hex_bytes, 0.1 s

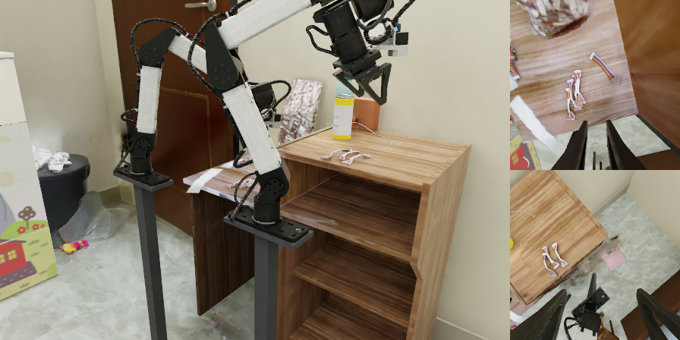R 243 129 809, 48 88 9, 19 0 -98, 94. L 12 377 1208, 28 94 21, 58 1 -82, 25. Camera 523, 0 35 94, 100 0 0

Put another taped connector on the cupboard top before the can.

8008008008008008000007DA7A4892800800800BA9
